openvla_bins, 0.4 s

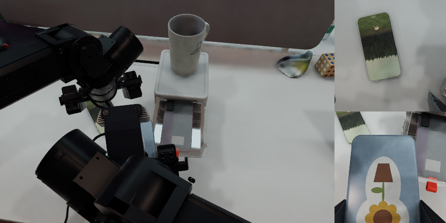R -58 84 435, -4 -10 99, 99 -10 3, 74. L -150 -31 581, -18 16 97, 94 -26 22, 87. Camera 601, 0 -59 -81

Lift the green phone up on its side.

162 103 142 111 137 143 159 114 136 156 126 113 107 255
